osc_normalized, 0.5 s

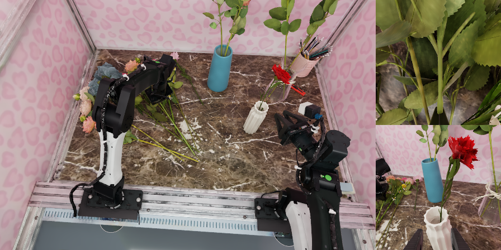R 257 -253 234, 89 44 -15, 42 -90 -14, 32. L 420 193 34, 13 14 -98, 58 -81 -4, 0. Camera -122 28 871, 46 3 -89, 6 -100 0

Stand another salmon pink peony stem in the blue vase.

[0.000, 0.000, 0.000, 0.000, 0.000, 0.000, 0.30, 0.023, 0.009, 0.599, 0.172, -0.355, -0.276, 1.00]
